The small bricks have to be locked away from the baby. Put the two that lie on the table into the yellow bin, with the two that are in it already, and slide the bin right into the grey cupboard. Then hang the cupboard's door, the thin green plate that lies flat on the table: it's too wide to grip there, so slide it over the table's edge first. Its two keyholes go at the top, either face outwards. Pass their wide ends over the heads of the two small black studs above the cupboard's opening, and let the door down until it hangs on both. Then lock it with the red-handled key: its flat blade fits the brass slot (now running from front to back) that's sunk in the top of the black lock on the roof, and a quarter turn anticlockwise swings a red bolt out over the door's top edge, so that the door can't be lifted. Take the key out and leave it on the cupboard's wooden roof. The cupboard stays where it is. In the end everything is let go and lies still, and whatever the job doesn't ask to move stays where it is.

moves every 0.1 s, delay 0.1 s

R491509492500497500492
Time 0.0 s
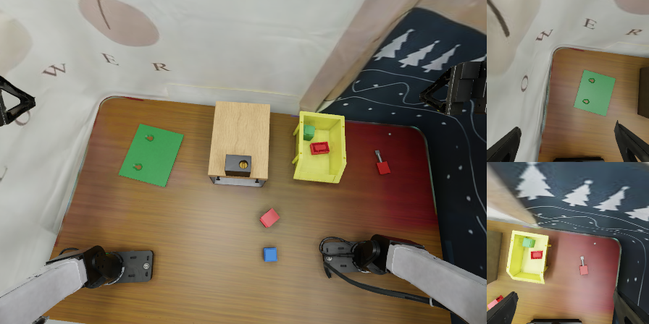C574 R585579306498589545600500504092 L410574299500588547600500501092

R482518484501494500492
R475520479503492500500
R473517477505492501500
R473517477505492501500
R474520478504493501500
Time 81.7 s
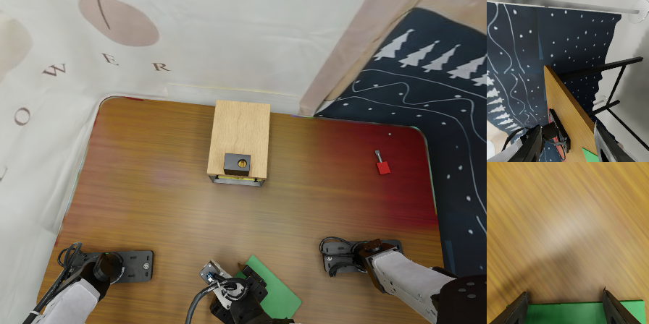C574 R493652223468589531569499572070 L525631158588546508454589501050

R503504495497498498500
R503503496
R503503498
R502503499
R502503499
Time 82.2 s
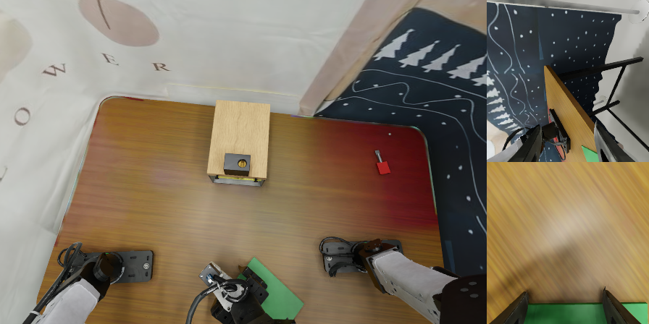C574 R494652221468591528567501574070 L525631158588546508454589501050

R502503499
R502503499
R502503499
R502503499
R502503499
R502503499
R502503499
R502503499
R503502498
R505501496
R508502493500498499500
R510502491
R512502490500498499500
R514502491500499499500
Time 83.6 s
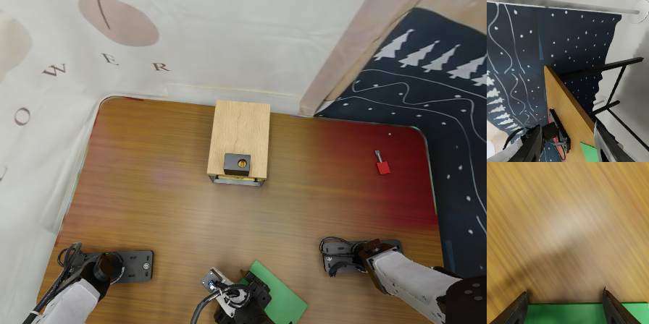C574 R496652218468591526564501577070 L525631158588546508454589501050

R515502491501499500500
R515502491501499500500
R515502492501499500500
R515502492501499500500
R515502492501499500500
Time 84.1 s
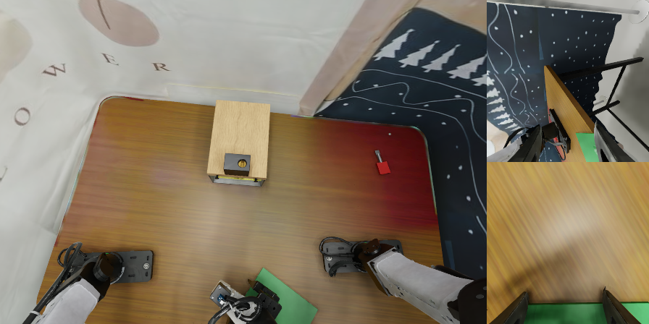C574 R501652212466591524559501580070 L525631158588546508454589501050

R515502492500499500500
R515502493501498500500
R515502493501498500500
R515502493501498500500
R515502493500498500500
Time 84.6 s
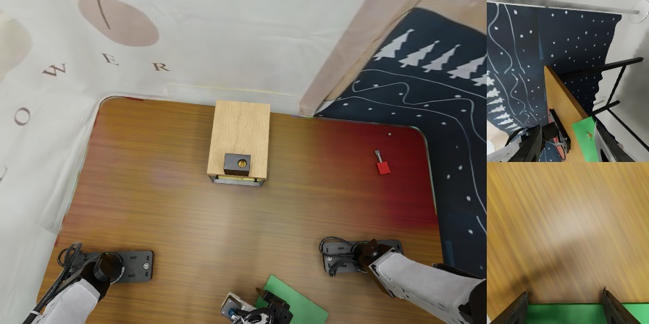C574 R507652207465591522554501584070 L525631158588546508454589501050

R515502493500498499500
R516502493500498499500
R516502493500498500500
R516502493501497500500
R515502493501498500500
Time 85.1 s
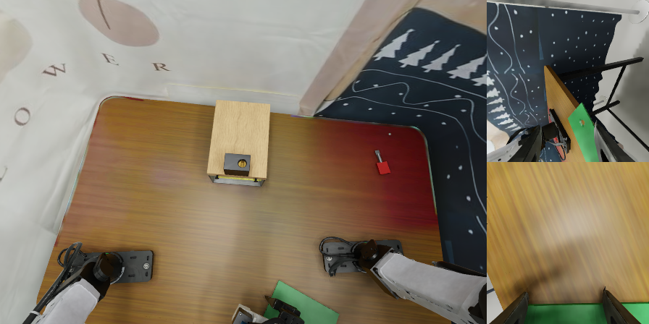C574 R513652202463591519548501588070 L525631158588546508454589501050

R515502493500498500500
R516502493500497499500
R517502494500496499500
R517502494500496499500
R517502494500496499500
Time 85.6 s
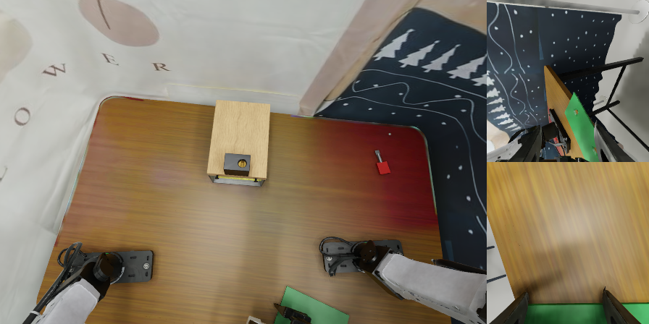C574 R519652198461591516541501591070 L525631158588546508454589501050

R516502494500497500500
R516502494500497500500
R517502495500497499500
R517502495500497499500
R517502495500497499500
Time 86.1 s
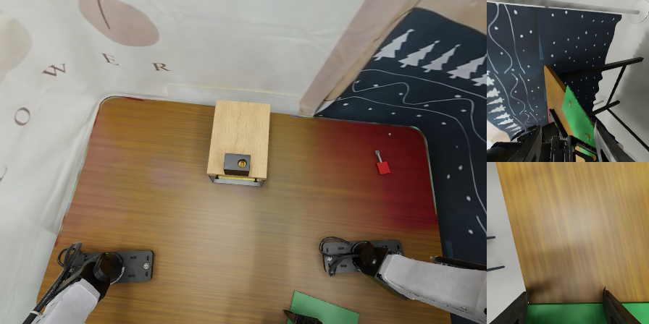C574 R526652194460591513533501594070 L525631158588546508454589501050

R517502495500497499500
R517501495500497499500
R514501495
R510500496497502500500
R506500497496504500500
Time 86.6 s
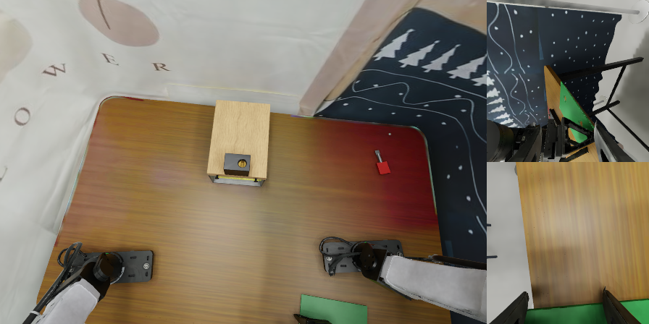C574 R532653192460591513523496597070 L525631158588546508454589501050

R505500497495505500500
R506500496495504500500
R508500495495504500500
R508500495495504500500
R506500495495505500500
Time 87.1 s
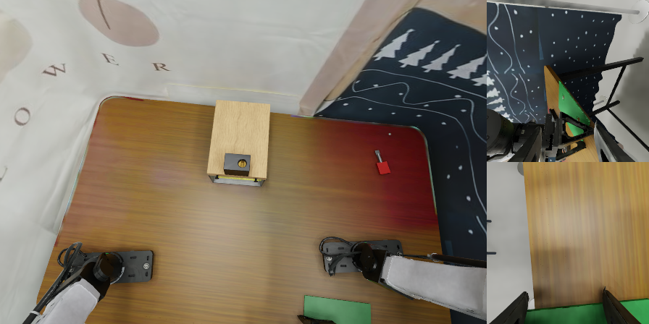C574 R535653191459590512519496598070 L525631158588546508454589501050

R503500496495506499500
R501499497495507499500
R501499497495507499500
R501499497495507499500
R500499497495507499500
R500499496495507500500
R500499496495507500500
R500499496495507500500
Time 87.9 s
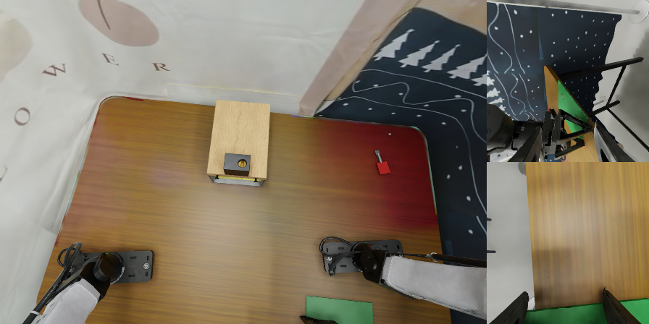C574 R536653191458590512518495598070 L525631158588546508454589501050

R499499497495507500500
R499499497495507499500
R499499497495507499500
R499499497495506500500
R499499496495506500500
R495499499497503500500
R490499502500500500500
R486497503
R482496503
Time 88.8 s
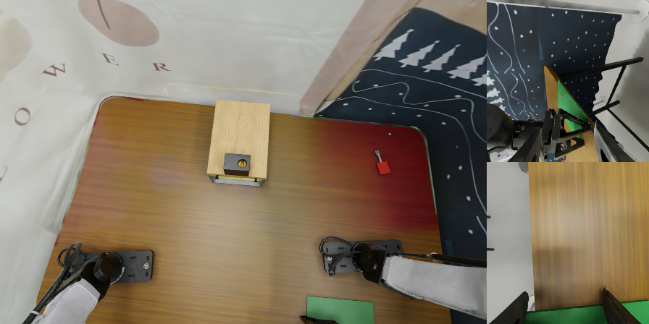C574 R537653191459591511514494599070 L525631158588546508454589501050

R480491504499504502500
R478486504499505504500
R478477504500506506500
R478468503500506508500
R482468504497513509510
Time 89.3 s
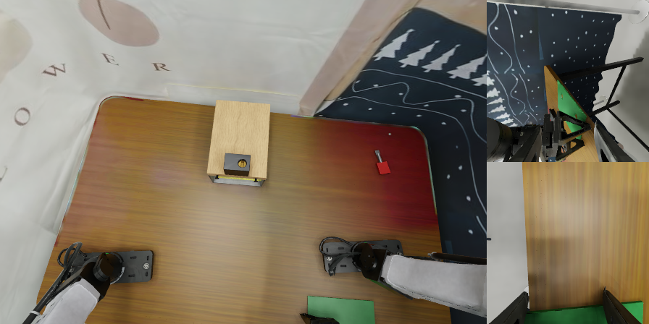C574 R538653192468594511512493599070 L525631158588546508454589501050

R485471509496521511510
R486475510494528512505
R486477507492532513500
R487478507491533513500
R487479506491534513500
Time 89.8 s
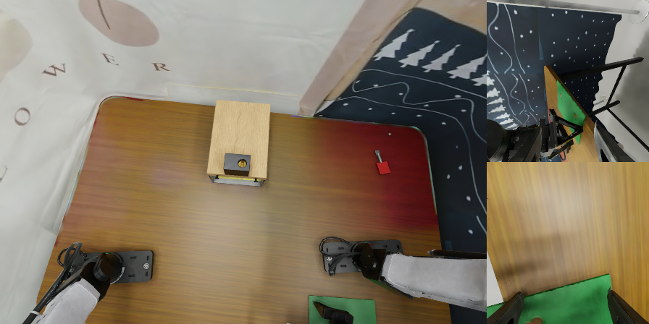C574 R543651198477595520527487595080 L525631158588546508454589501050

R488481507491534513500
R489482508492534513500
R488483509492532513500
R487485509494530513500
R485486508495526513500
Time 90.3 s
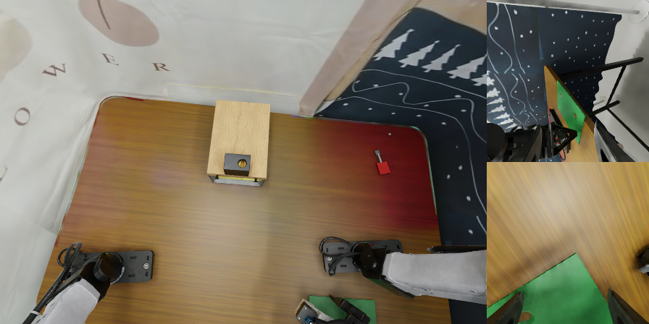C574 R548649204487596523560489579080 L525631158588546508454589501050

R482487504496519513500
R481487503496517513500
R481487503496516513500
R481487505497516513500
R481488505497516513500
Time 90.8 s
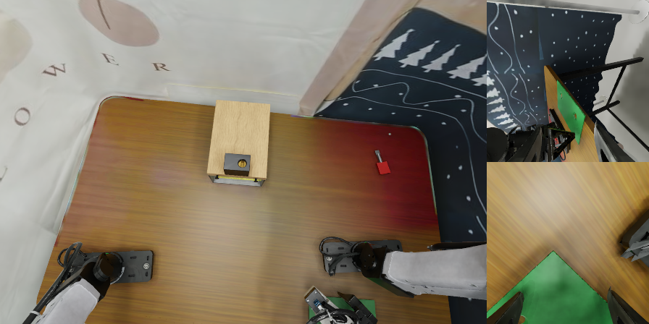C574 R551649207492597524572489568080 L525631158588546508454589501050

R482488506498516513500
R480488504498513513500
R477488501498510514500
R476488500498508514500
R476489500499507514500
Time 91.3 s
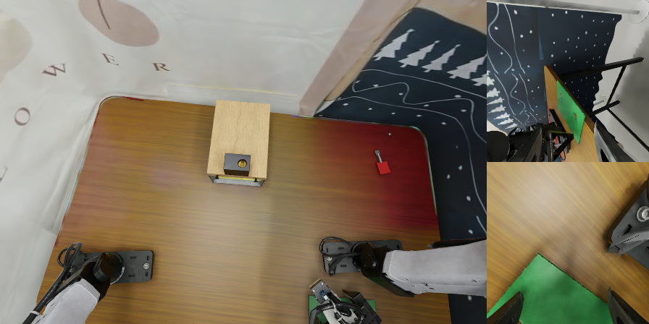C574 R553648209496597523579489560080 L525631158588546508454589501050

R475488500499506514500
R475489500499506514500
R476489500500504513500
R479491499501502512500
R482492498501500510500
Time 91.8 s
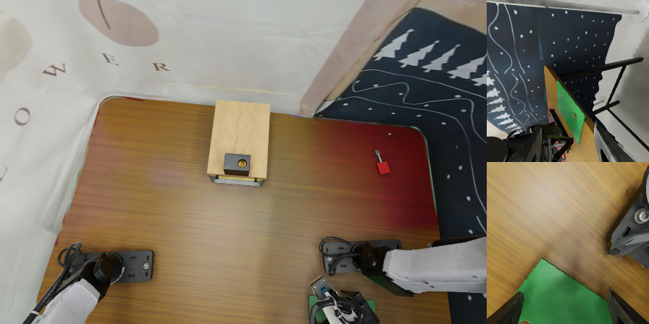C574 R551647210494597522583492556080 L525631158588546508454589501050

R486493497500500508500
R490495498500499505500
R495497499
R498499499
hold
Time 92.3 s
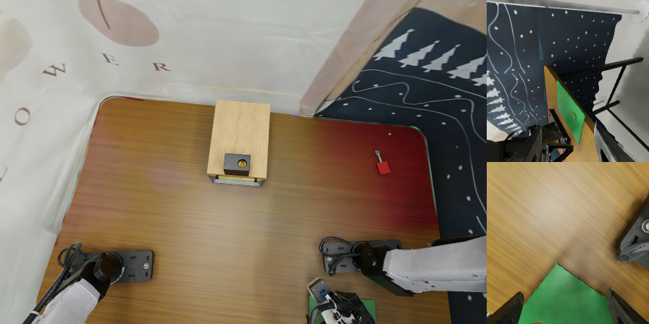C574 R547645210486596524584499555080 L525631158588546508454589501050

hold
hold
R500507499
R499511498
R501515502
R504514507504499497500
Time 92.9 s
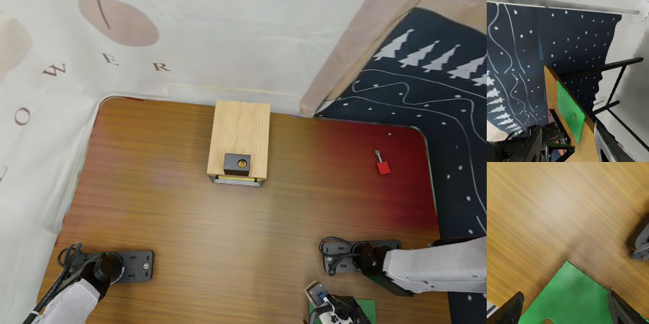C574 R545646207483597520583503555080 L525631158588546508454589501050

R507515510505499497500
R508517512505499496500
R508518513505499496500
R509518513505499496500
R509517513505499496500
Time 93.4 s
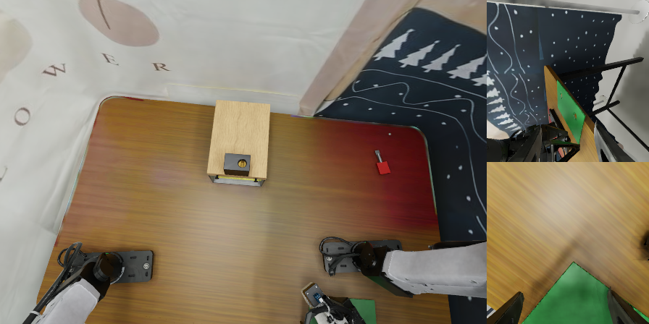C574 R544649206483597519583504555080 L525631158588546508454589501050

R509515513505499496500
R509512513505499496500
R509510513505499496500
R509510513505499496500
R509510513505499496500
R509510513505499496500
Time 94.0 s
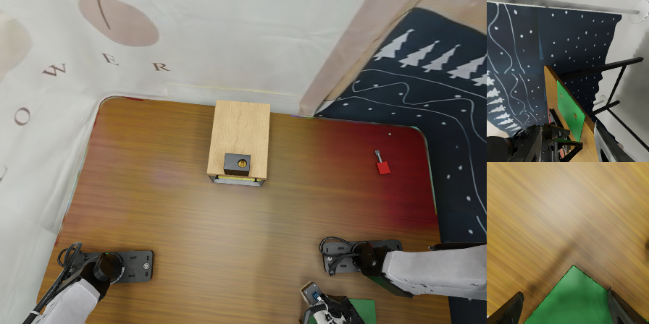C574 R545651206483597520583503556080 L525631158588546508454589501050

R507507510504500497500
R503504505
R502502502
R502502502
R502502502
R502502502
R502502502
R502502502
R502502502
R502502502
R502502502
R502502502
R503502500
R504502498
R506502495
R507502492
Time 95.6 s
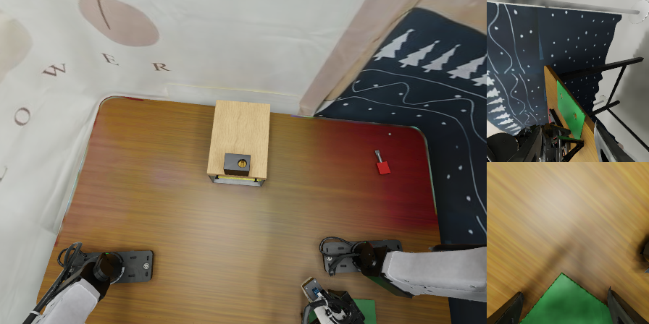C574 R546653208485596522583500556080 L525631158589546508454589501050

R509501488500497499500
R510501485499494498500
R512502483498492497500
R514502481497491495500
R513502482496493494500
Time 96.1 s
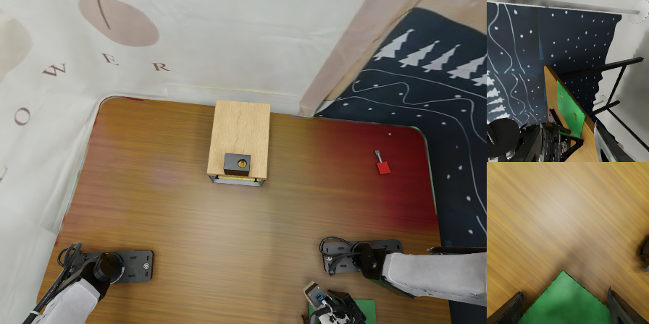C574 R546652208479594527580500561080 L525631158589546508454589501050

R514502480495493493500
R515502478494492492500
R515502478494492492500
R516502477494492492500
R516502476494491491500
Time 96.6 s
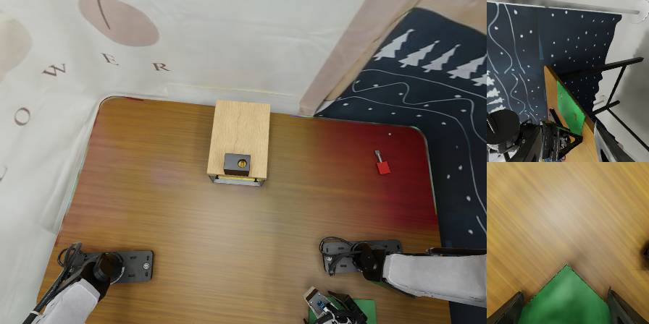C574 R547652206476593527576501565080 L525631158589546508454589501050

R516502476494492491500
R515502478493494491500
R515502480493495491500
R515502481493496491500
R515502481493496491500
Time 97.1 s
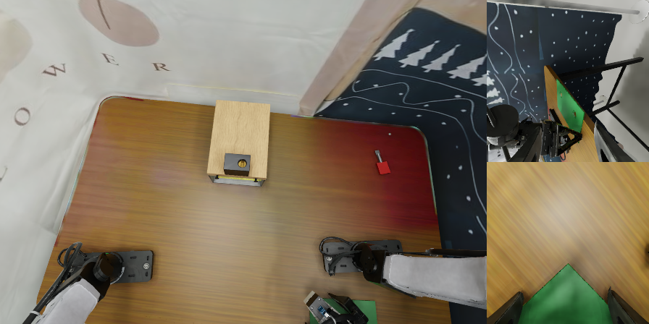C574 R547652205474593527572500569080 L525631158589546508454589501050

R514502481493496491500
R514502481493496491500
R514502481493496491500
R514502481493496491500
R514502481493496491500
R514502481493496491500
R514502481493496491500
R514502481493496491500
R515502481493496491500
R500500500500500500500
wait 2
R502500498
R499492501
R496484504
R496485502
R495488494496499501500
R496491491496499501500
R496491491496499501500
R497491490496499502500
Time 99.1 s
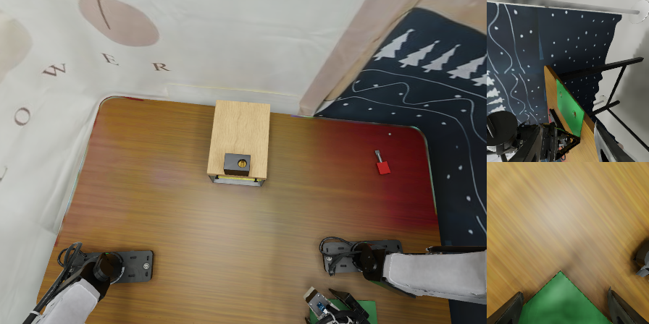C574 R547651208476592529572497569080 L525631158589546508454589501050

R497492490496499502500
R496492490495500502500
R497494492496500501500
R499497495
R500499497
